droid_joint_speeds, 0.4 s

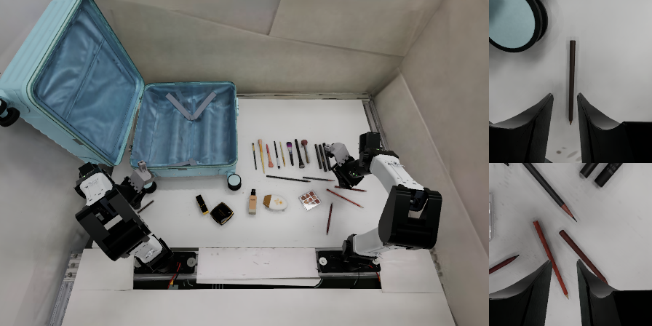R joints -10 84 51 -41 -17 -51, 276 -330 66, 30 25 -92, 69 -73 3, 29. L joints 42 83 48 -53 26 88, 201 435 59, 32 -29 -90, -72 -69 -4, 28. Camera -168 40 965, 51 0 -86, -1 -100 0

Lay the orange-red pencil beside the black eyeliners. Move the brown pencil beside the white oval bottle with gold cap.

[-0.17, 0.04, -0.02, -0.15, -0.10, -0.59, 0.70, 0.01, 0.03, -0.06, 0.04, 0.01, -0.01, 0.70]
